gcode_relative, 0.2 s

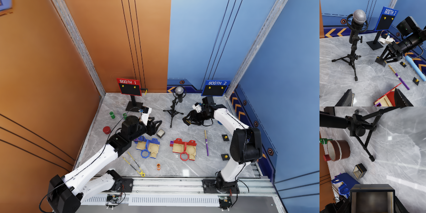R 369 -143 132, 18 65 -74, -8 -74 -67, 51. L 277 67 270, 66 -69 -29, -61 -72 33, 56. Camera -122 41 892, 63 1 -78, 1 -100 -1

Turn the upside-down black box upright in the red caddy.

T1 G91 G1 X-1.7 Y2.6 Z-12.5 A-3.6 B-3.2 C2.5 S44.0
T2 G91 G1 X-6.8 Y21.8 Z12.3 A4.7 B-0.5 C2.3 S55.5
